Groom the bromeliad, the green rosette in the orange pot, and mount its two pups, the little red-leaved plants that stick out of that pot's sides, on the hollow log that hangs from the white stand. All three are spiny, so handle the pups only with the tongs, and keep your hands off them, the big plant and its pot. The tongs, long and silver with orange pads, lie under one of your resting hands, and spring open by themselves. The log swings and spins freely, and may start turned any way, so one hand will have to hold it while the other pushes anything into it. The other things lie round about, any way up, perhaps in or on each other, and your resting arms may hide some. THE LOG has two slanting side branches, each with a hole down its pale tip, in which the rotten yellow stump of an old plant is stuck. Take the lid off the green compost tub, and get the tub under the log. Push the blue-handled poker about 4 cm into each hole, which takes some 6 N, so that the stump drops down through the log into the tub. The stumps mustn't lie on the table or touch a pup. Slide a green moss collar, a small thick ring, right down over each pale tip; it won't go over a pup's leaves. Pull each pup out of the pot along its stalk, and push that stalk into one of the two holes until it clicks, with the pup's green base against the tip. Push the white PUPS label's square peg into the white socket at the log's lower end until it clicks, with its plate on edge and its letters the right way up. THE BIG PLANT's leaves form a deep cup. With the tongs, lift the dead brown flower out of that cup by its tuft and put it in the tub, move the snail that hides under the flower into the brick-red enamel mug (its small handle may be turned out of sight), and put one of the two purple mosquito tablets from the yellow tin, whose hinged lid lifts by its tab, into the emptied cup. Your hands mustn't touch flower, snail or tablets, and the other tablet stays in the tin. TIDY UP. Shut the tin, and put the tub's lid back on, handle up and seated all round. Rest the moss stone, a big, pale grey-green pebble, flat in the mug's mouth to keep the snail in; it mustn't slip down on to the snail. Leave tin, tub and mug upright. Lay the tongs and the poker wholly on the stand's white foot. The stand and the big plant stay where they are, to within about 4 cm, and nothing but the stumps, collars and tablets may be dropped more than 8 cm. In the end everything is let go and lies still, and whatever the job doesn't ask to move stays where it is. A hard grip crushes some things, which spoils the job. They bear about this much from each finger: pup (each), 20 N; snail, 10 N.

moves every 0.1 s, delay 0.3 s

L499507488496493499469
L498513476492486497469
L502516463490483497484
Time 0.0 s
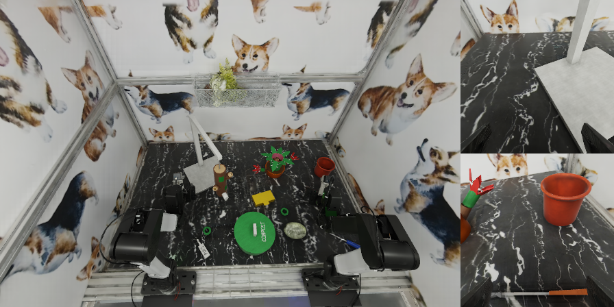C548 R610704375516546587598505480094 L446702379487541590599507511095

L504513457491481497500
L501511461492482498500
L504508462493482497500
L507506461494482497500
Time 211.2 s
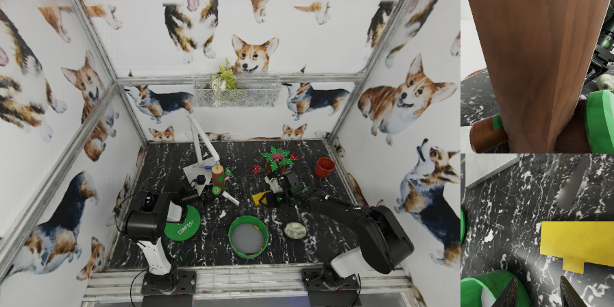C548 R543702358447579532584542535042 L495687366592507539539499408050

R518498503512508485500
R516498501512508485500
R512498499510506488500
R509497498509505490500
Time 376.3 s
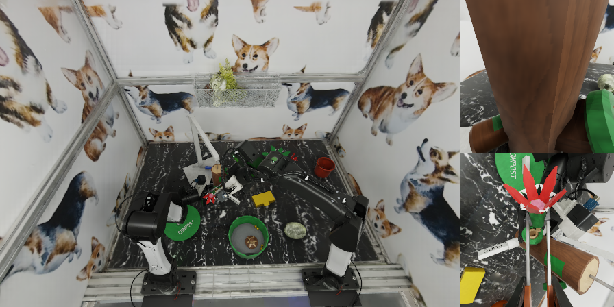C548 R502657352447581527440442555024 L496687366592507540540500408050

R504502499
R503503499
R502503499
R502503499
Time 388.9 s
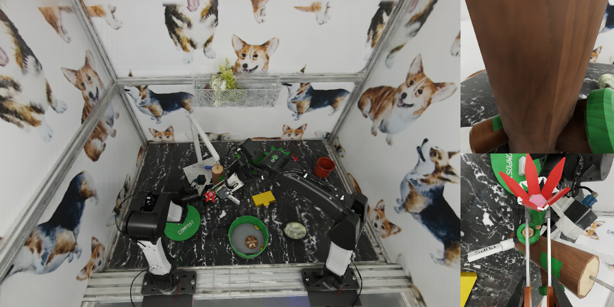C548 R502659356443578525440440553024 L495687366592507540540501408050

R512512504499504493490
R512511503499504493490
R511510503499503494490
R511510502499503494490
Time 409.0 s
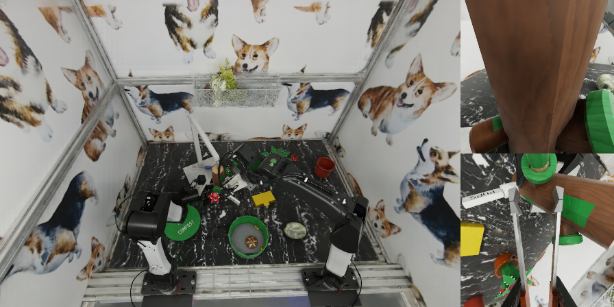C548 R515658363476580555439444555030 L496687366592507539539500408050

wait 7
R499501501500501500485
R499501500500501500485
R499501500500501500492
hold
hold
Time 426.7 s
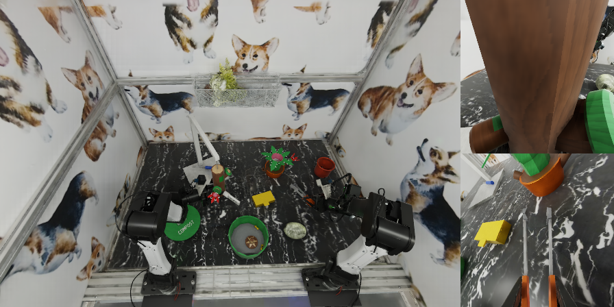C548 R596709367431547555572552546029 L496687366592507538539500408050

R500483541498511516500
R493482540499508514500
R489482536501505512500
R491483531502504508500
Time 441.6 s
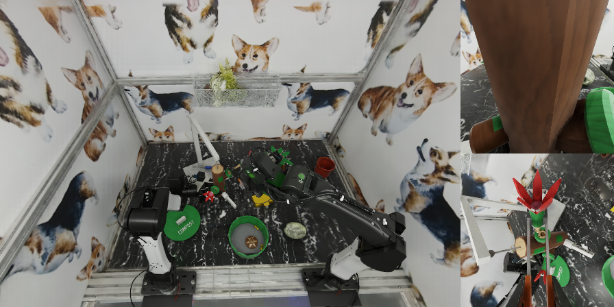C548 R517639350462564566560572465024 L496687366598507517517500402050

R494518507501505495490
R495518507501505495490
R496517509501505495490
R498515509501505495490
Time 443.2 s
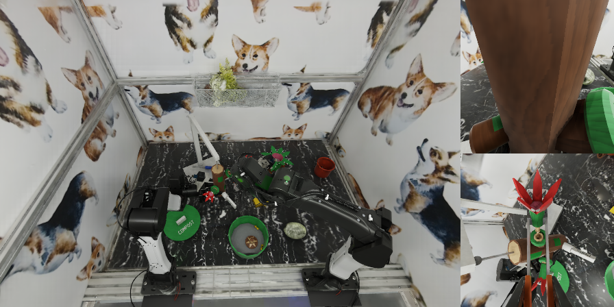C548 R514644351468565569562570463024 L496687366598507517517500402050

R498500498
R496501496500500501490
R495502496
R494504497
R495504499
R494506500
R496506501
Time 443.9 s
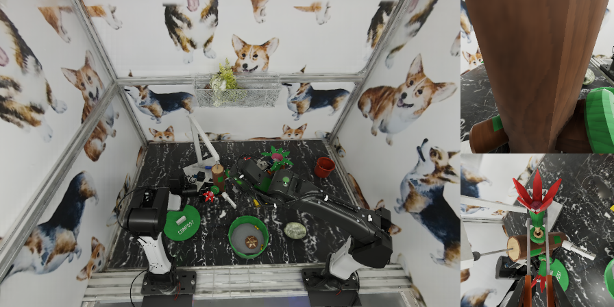C548 R513645350467565568562570464024 L496687366598507517517500402050

R497506502
R498505502
R498504502
R498504502
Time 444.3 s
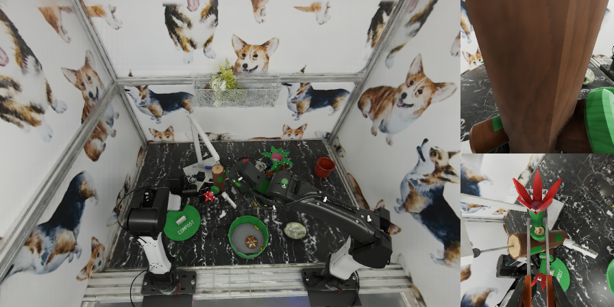C548 R512645349466565568561570464024 L496687366598507517517500402050

R499503502
R499502501
hold
hold
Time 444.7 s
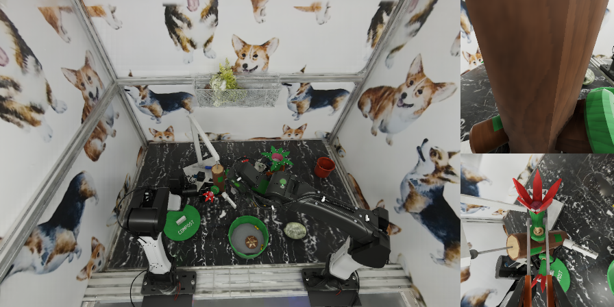C548 R512646350467565568561570463024 L496687366598507517517500402050

hold
R499499501
R497500501
R496502501
R495502501
R495501500
R495502499
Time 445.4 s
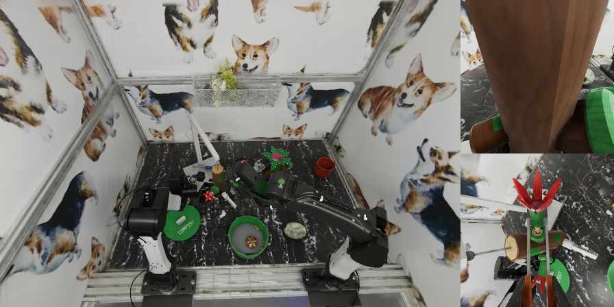C548 R511647350468565568561569463024 L496687366598507517517500402050

R496501499
R497501499
R498501499
R498501499
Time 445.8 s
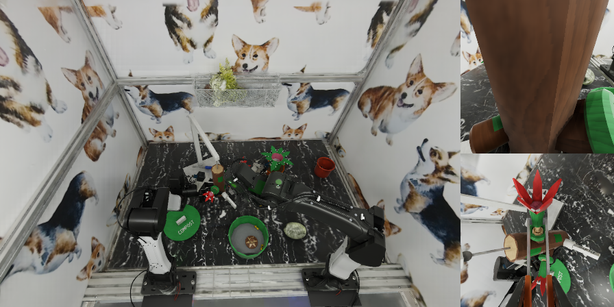C548 R510648350468565569561570463024 L496687366598507517517500402050

R498501499
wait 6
R497502499
R493503499
R491505499
R490506499
R491505499
R493505499
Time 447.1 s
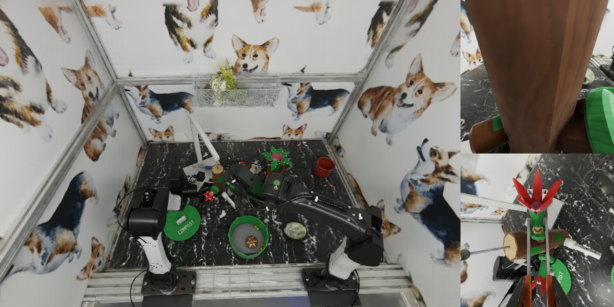C548 R509649350468565569561570463024 L496687366598507517517500402050

R494504499
R492506499
R490508498
R490508498
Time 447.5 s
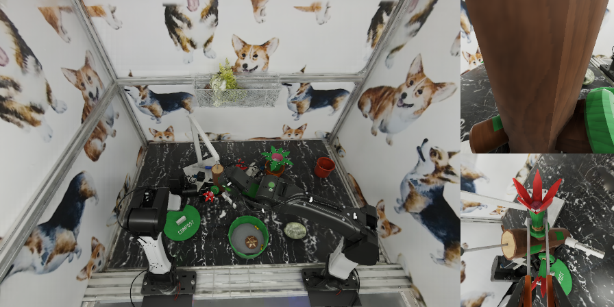C548 R507651350468565569561570463024 L496687366598507517517500402050

R491507498
R491507498498498501490
R492507498497498501490
R492507498497498501490
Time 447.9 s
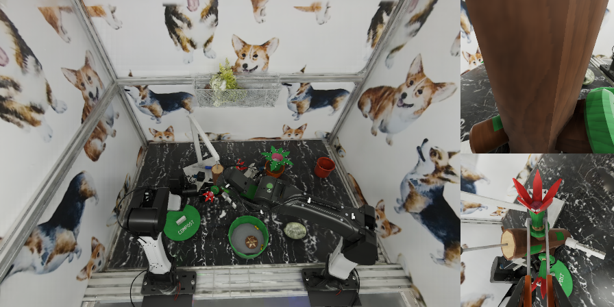C548 R506651350470564570561570463024 L496687366598507517517500402050

R495504499497497501490
R501500499
R502499499
R502499499
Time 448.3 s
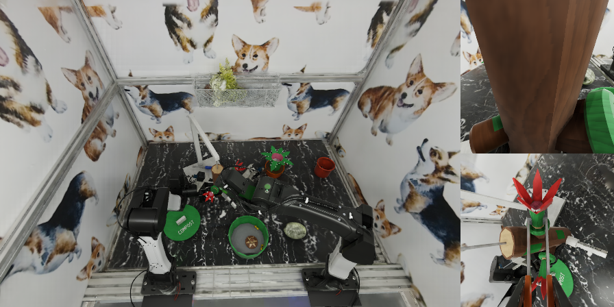C548 R505652350469564570561570463024 L496687366598507518518501402050

R502499499
R502499499
R502499499
R501499498498498500490
R501499497
R501500497
R501500497
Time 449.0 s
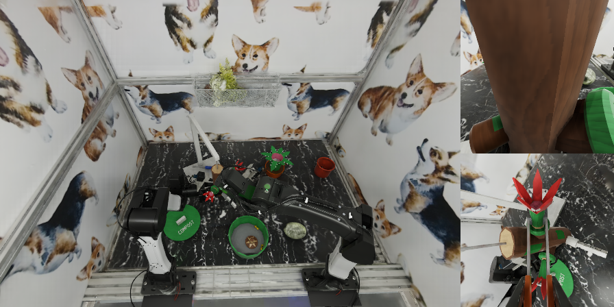C548 R505652350469564570561570463024 L495687366598507518518501402050

R501500498
R501500498
R501500498
hold
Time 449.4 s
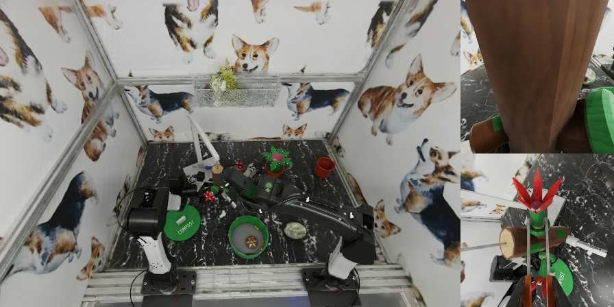C548 R505652350468565569561570463024 L495687366598507518518501402050

R501500498500500499514
R501500498500500499506
R502499500
R505497504503503498500
R505496505503503499500
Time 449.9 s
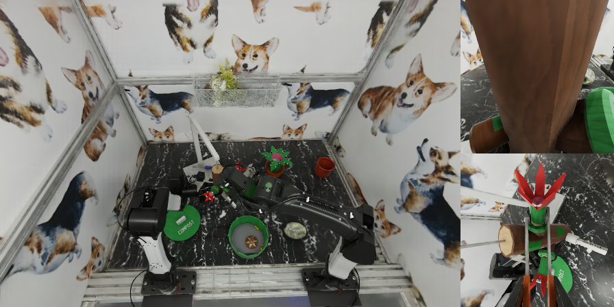C548 R504653349466566567562569462030 L496687366598507517517500402050

R505495506504503499500
R504495506504503499500
R503496505503502500500
R502497503
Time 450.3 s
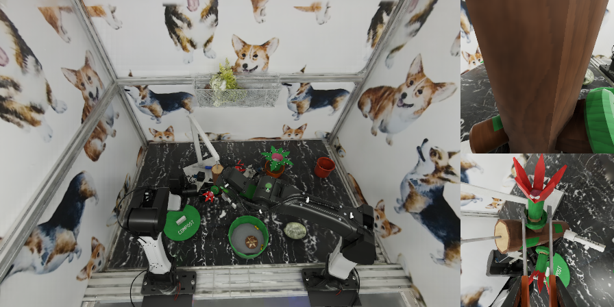C548 R504653348466568565563568462030 L496687365598507517517500401050

R501497502
R500498501
R500496498
R499494496500501501500
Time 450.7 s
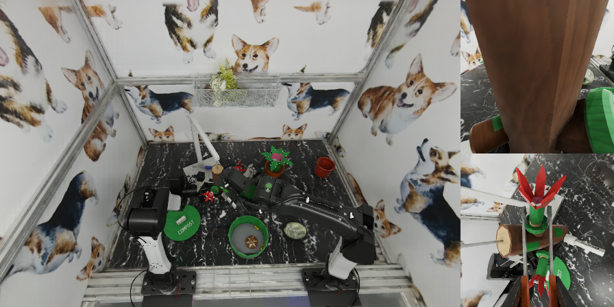C548 R505653349468566568563568463030 L496687365598507517517500401050

R499494494
R499493492
R500496491
R500497491
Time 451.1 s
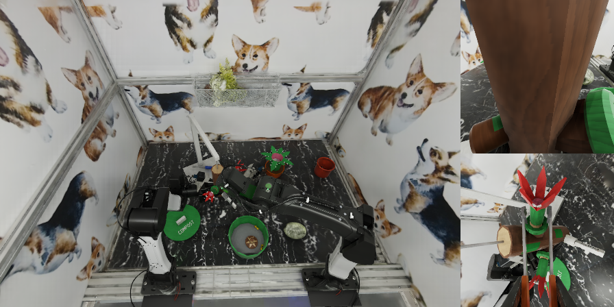C548 R505652349468566568563569463030 L496687365598507517517500401050

R501496489
R501495487
R501497489
R501496490
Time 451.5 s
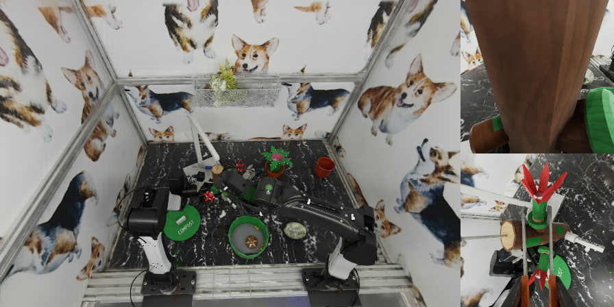C548 R505651346468565569563569464030 L496687365598507517517500401050

R501495491
R500494491
R499495490
R499496490
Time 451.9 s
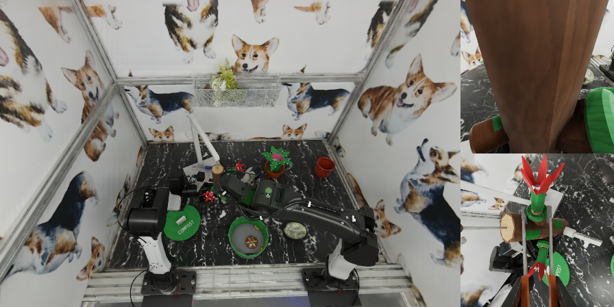C548 R504650343468565568563569464030 L496687365598507517517500401050

R499498491
R500501494
R500505497
R500506499
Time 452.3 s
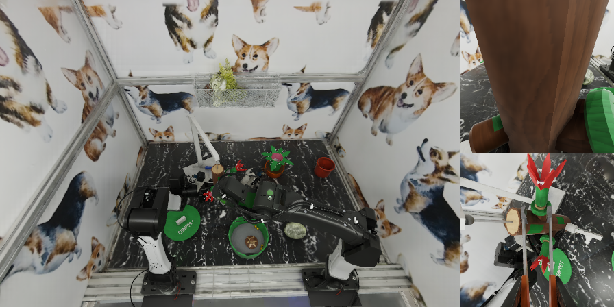C548 R504647341467564569562570464030 L496687365598507517517500401050

R500506499
R499506499
R499506499
R499505499
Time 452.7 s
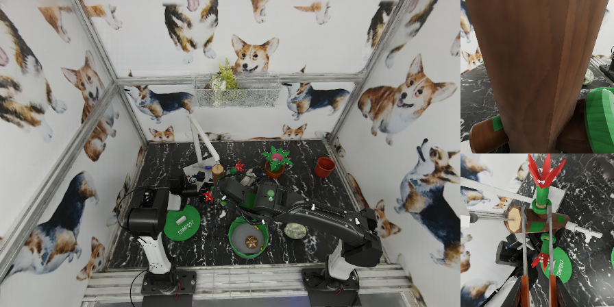C548 R504646340467564569561570464030 L496687365598507517517500401050

R500504499
hold
hold
hold
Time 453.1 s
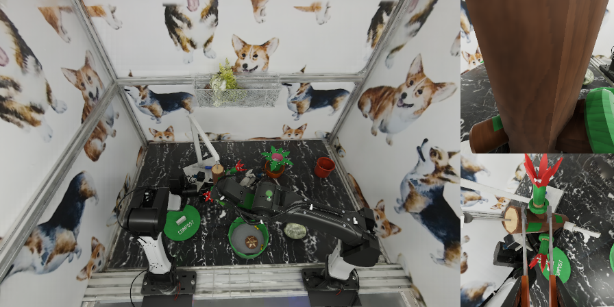C548 R504648340468566568562569463030 L496687365598507517517500401050

R499500500500499500486
R500500500500499500486
R500500500500499500492
hold
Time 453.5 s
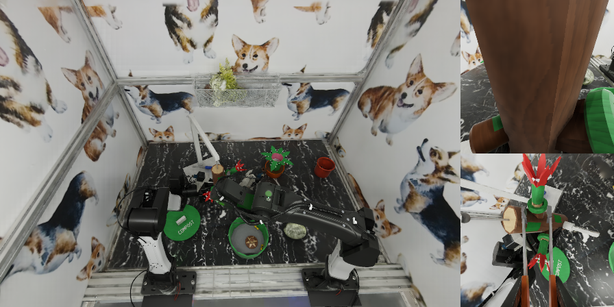C548 R504648340468566568562569462027 L496687365598507517517500401050

hold
hold
R510500492500501500506
R521499484500502500500
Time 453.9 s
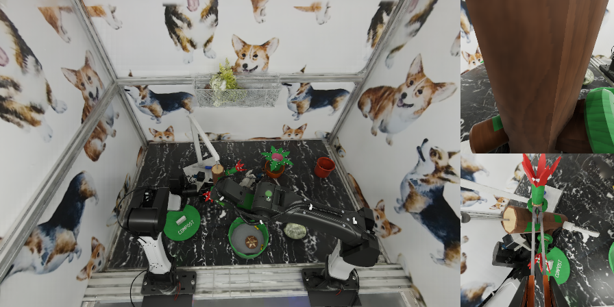C548 R504648340468566568562569462020 L496687365598507517517500401050

R531500475499500499500 L499497504501494500490
R539496470499498499500 L498494509503489499490
R535494476 L498493510503487499490
R533500484499496496500 L497494509502484499490
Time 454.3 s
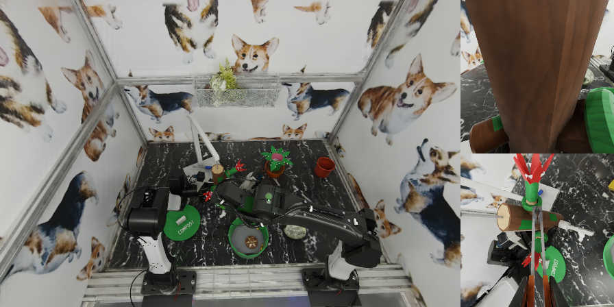C548 R505650337469567567564567462020 L496687365598507517517500402050

R529509490499493493500 L496494509501480499490
R525518498498489488500 L496495508500477499490
R520519503496485487500 L495495508500475499490
R513520515495481486500 L494495509501475499490
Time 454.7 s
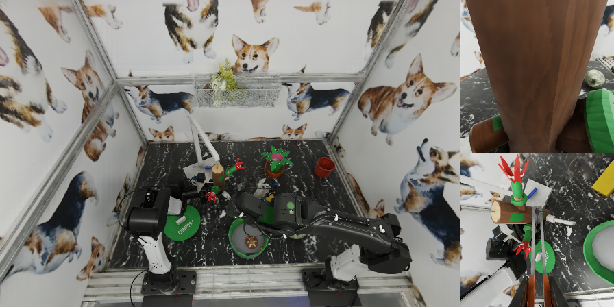C548 R515648329466568566566567465020 L496687366596506528528502404050

R508524522495478485500 L493495509501474499490
R504525527495476486500 L492496509500474499490
R501524529495474488500 L491496509500474499490
R496519521496478492500 L491497509500479499490
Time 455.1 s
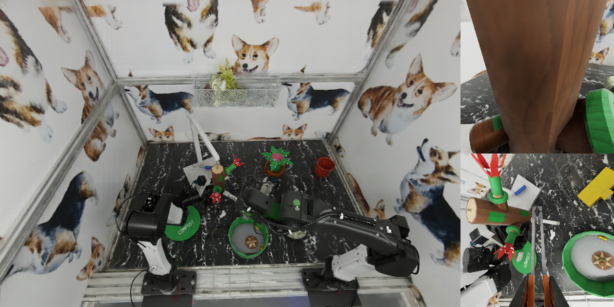C548 R521655332469574559578555472020 L495687367588506547547501412050

R497521522497477493500 L491497509500480499490
R499522525497476494500 L490497508500479499490
R499518523497479495500 L491497507499481499490
R503518529498478497500 L490497506499480499490
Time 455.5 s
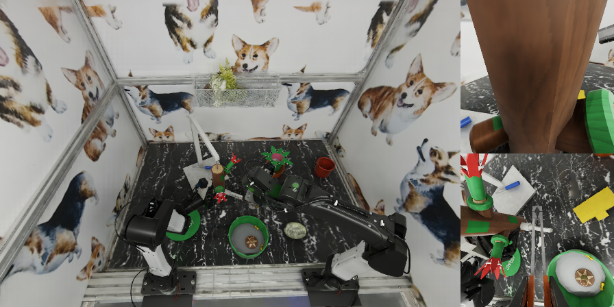C548 R524660343469580551588544485020 L495687367577506563563501422050

R503517529499476498500 L489498506499479499490
R502513526500477500500 L490498506499480498490
R507514528502477501500 L489498506499480498490
R508514528503476502500 L489498505499479498490
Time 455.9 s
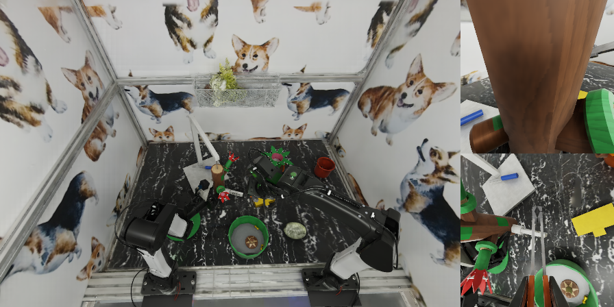C548 R527665352466584542592538500020 L495687367568506573574501432050

R507512526503477503500 L488498505499480498490
R511510529505479504500 L488499504499479499490
R512509529506479504500 L487499504499479499490
R511508526507480505500 L487500503499480499490
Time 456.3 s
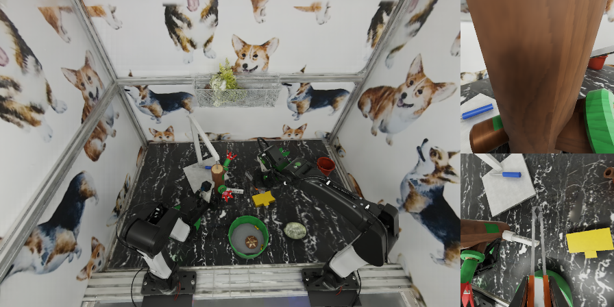C548 R532669363460584537592537516020 L495687368556506583583501444050

R511507530508480505500 L487500503499478499490
R510506532509480505500 L487501503498477499490
R505504524508483505500 L488501503498480499490
R499500526509483506500 L487502502499479500490
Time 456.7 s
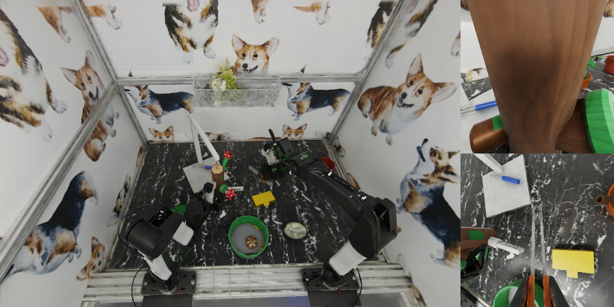C548 R539672373454582535588536532020 L494687368543506590590501457050

R493494528511482507500 L488502502499478500490
R484494534512480507500 L491502501499477499490
R480496537513479506500 L493502500499477499490
R471497534513479506500 L497501500499481500490
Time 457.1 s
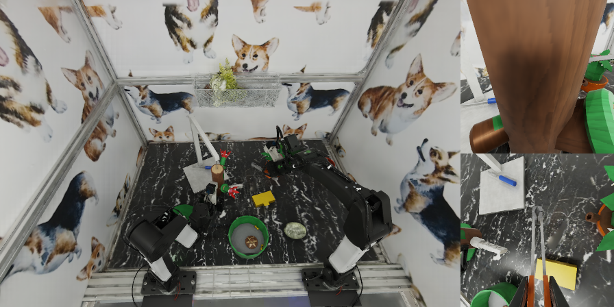C548 R543676381449580532582535545020 L494687368529507596596501471050

R463497530512480506500 L501500499499485500490
R470495519509485506500 L500500499499491501490
R466496516509485506500 L500500500500494502490
R461498513508484506500 L499500500500497502490
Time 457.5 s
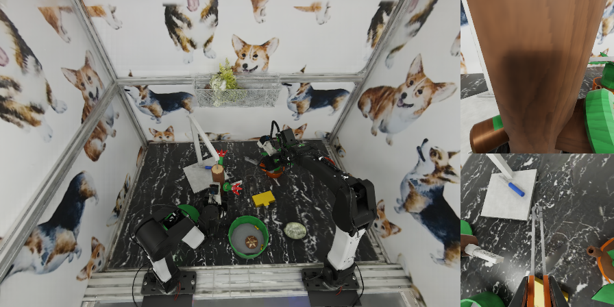C548 R538678392442576530572531562020 L494687368511507599599499489050

R453500517510482506500
R451505516510481506500
R451508513509481506500
R452508512510481506500
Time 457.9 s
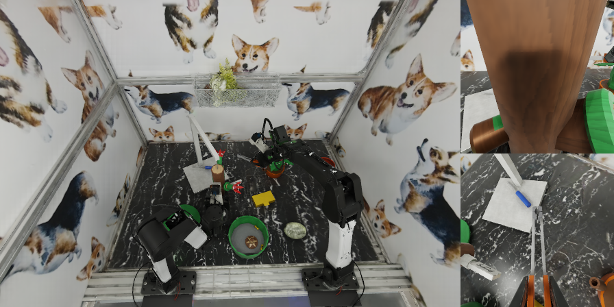C548 R530679398437572529563526573020 L494687368506507600600498494050

R452508510510481506500
R452509508510481506500
R452511505510481506500
R452513503510482507500 L502500500
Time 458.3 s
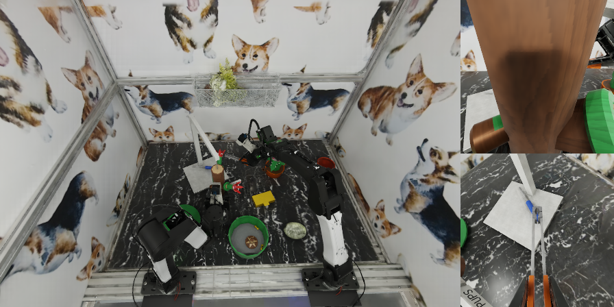C548 R516684403432569524550519584020 L494687368505507600600499495050

R453516500509482507500 L502500500
R454517499509482507500 L502500500
R454517497509482507500 L502500500
R456518494509482507500 L502500500
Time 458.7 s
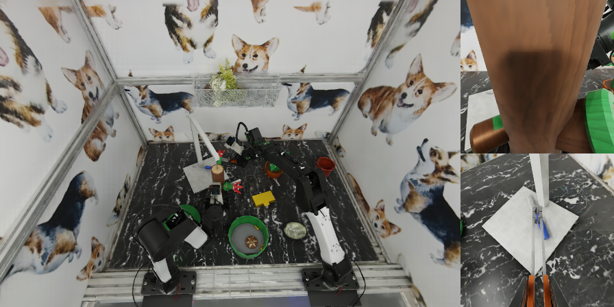C548 R503689405427566520535511593020 L494687368504507600600499496050

R468511494506486506500 L502500500
R472510492505488506500 L502500500
R475508493504489506500 L502500500
R475508493504489506500 L502500500
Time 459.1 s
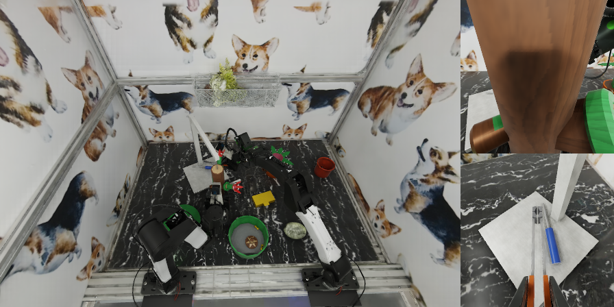C548 R490697405423563514521503598020 L494687368504507600600499496050

R478508493503490506500
R481509491501491505500
R483508491501492505500
R485505493501493505500
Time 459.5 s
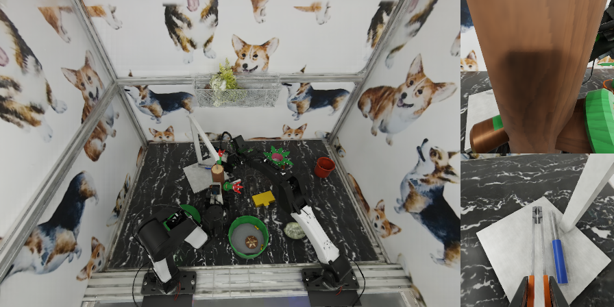C548 R484700404421561512513498599020 L494687368504507600600499496050

R486505492501493505500
R486505493501493505500
R485505493500493505500
R485505493500494505500
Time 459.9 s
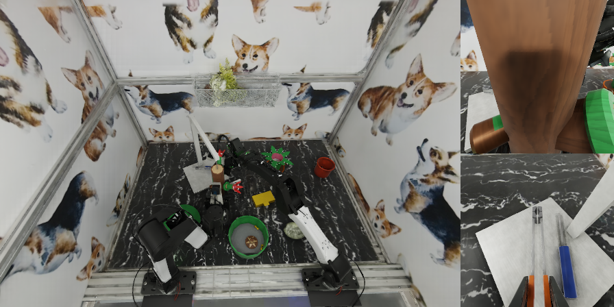C548 R481703403421560509509496600020 L494687368504507600600499496050

R488504492499494504500
R492504491498495504500
R493503493498496504500
R495503493497496503500
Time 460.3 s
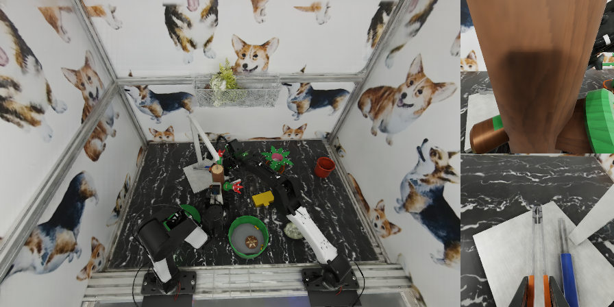C548 R478704403419559509506493600020 L494687368504507600600499496050

R495502493497496503500
R495502493497496503500
R496503494497497503500
R497503495498498502500
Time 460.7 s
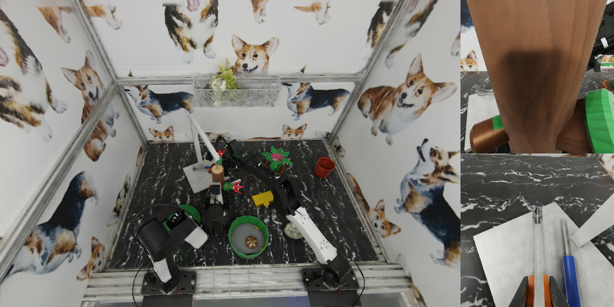C548 R477704403419558508505492600020 L494687368504507600600499496050

R498502497
R499503498
R500503499
hold
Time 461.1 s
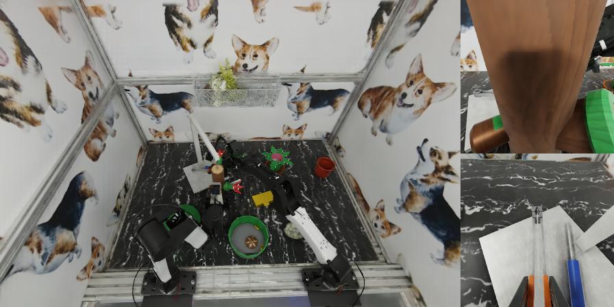C548 R477704401417556505502494600020 L494687368504507600600499496050

hold
hold
hold
R500497501
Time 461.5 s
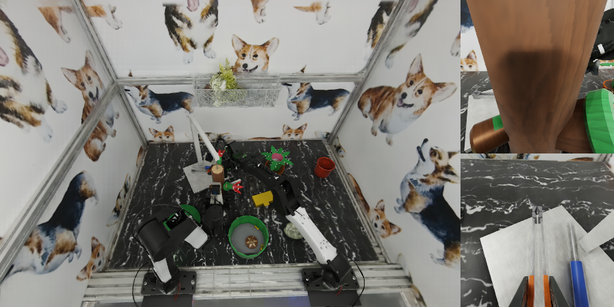C548 R476705401417556504501494600020 L494687368504507600600499496050

R500497501
R500497501
R499503502
R497508504
R496513505
R496518504
R498518501
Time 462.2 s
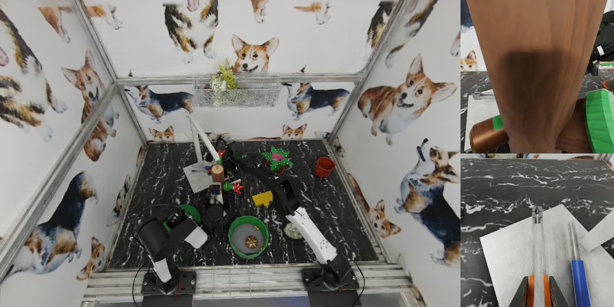C548 R476706401417556504502495600020 L494687368504507600600499496050

R498515501
R498514501
R499517500
R500518500
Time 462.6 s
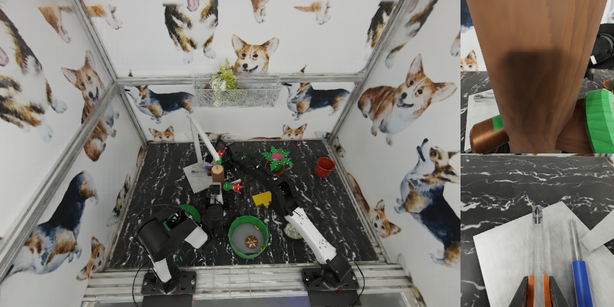C548 R475709402417556504502495600020 L494687368504507600600499496050

R501519499498501498500
R500515500
R500516500
R501515499
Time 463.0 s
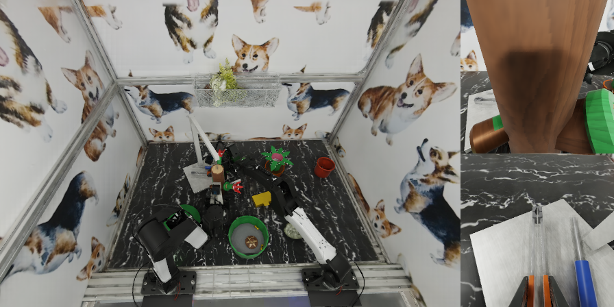C548 R475711402417555504502495600020 L494687368504507600600499496050

R501512500
R501510500
R500505502
R500505502
